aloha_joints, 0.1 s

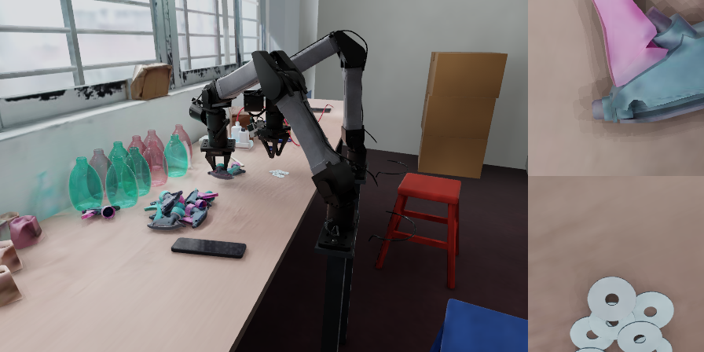R joints 19 95 65 -61 1 43, 266 -134 66, -1 0 -100, -41 -91 1, 33. L joints -26 128 105 -58 9 47, 406 1 41, 5 -20 -98, -96 -28 0, 31. Camera -70 1050 428, 28 -90 -34, -95 -30 0
[-0.456, 2.237, 1.831, -1.019, 0.165, 0.814, 0.34, 0.331, 1.653, 1.141, -1.060, 0.013, 0.751, 0.36]

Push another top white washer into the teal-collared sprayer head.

[-0.456, 2.284, 1.810, -1.023, 0.165, 0.815, 0.00, 0.331, 1.653, 1.141, -1.060, 0.013, 0.751, 0.37]
